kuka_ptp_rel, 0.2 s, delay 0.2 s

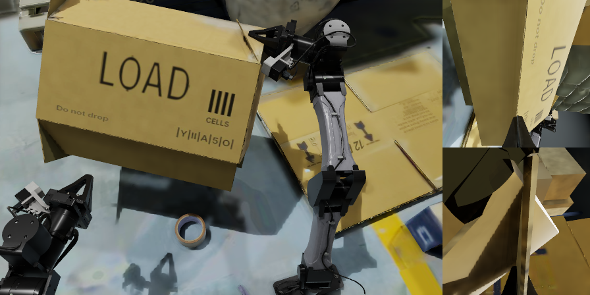R joints -14 118 133 3 -72 -70, 510 -271 519, 51 85 11, -2 -12 99, 4. L joints -19 52 64 -20 11 -89, 300 178 400, 86 -49 -15, 13 -8 99, 0. Camera -92 -17 1061, 50 -14 -85, -28 -96 0

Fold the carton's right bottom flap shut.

R: PTP_REL {A1 -0.05, A2 0.08, A3 0.09, A4 0.03, A5 -0.04, A6 0.02}
R: GRIP(0.0)
L: GRIP(0.4)
